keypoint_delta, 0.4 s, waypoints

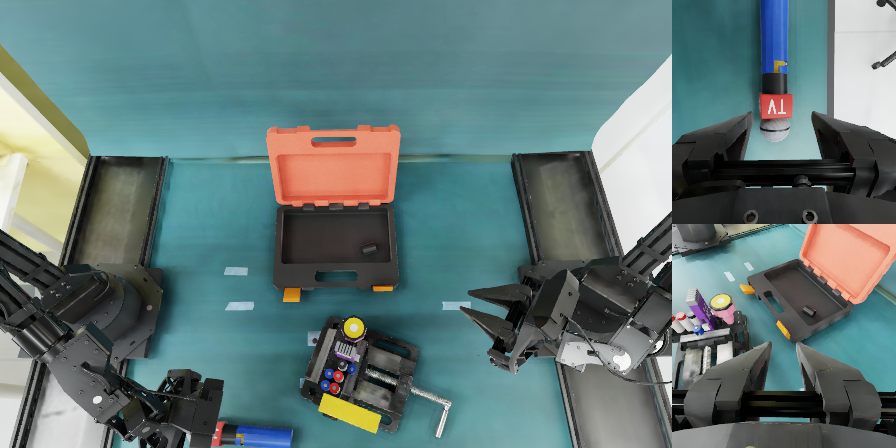R 207 675 173, -76 44 48, 54 0 84, 24. L -239 791 -18, 30 93 -20, -6 -19 -98, 61. Camera 873, -2 91 42, 100 2 0

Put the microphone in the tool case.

R500500500503500504498500496 L499509477482526540487493551
